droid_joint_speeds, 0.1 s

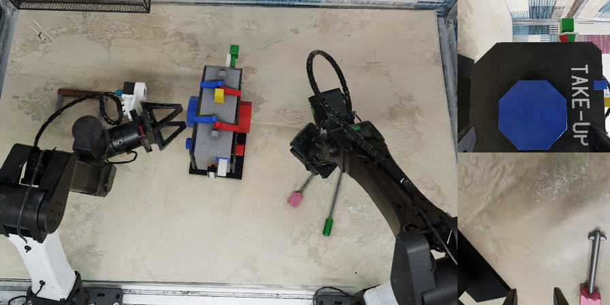R joints 17 96 64 -43 -10 59, 326 -169 78, 18 24 -95, -62 -73 -30, 31. L joints -9 118 37 80 58 -89, 382 101 129, 40 -92 0, 0 0 100, 90. Camera 33 -11 1002, 30 0 -95, 3 -100 1

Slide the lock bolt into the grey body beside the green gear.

[0.12, 0.04, 0.17, -0.54, 0.18, -0.07, 0.67, 0.00, 0.00, 0.00, 0.00, 0.00, 0.00, 0.04]
